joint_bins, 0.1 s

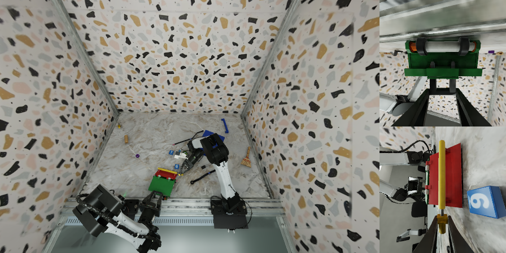R joints 29 133 78 -78 -67 -57, 183 -26 39, -68 68 -29, 34 -6 -94, 18. L joints -123 103 43 -74 -64 42, 46 95 87, 92 -23 -31, 24 97 -1, 47. Camera -133 -52 872, 64 -3 -76, 0 -100 4

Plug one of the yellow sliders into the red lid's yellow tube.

128 128 128 128 128 128 0 128 128 128 128 128 128 7
